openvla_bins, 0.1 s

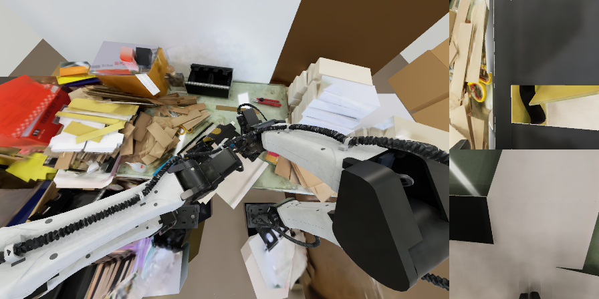R 82 13 570, -12 24 96, 73 68 -8, 2. L -74 9 482, -16 -40 90, 55 72 42, 76. Camera 547, 1 -38 -92

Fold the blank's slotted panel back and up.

128 128 128 128 128 128 3 128 128 128 128 128 128 204
